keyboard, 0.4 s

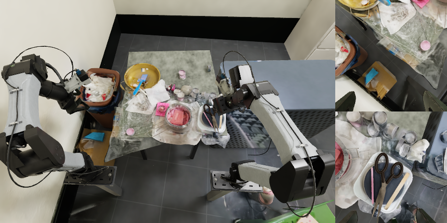R 228 647 421, -12 91 40, 93 -3 36, 69. L -341 607 421, 40 87 28, 59 -1 -80, 84. Camera 821, 0 86 52, 100 0 0

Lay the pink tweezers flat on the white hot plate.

R> a1 r2
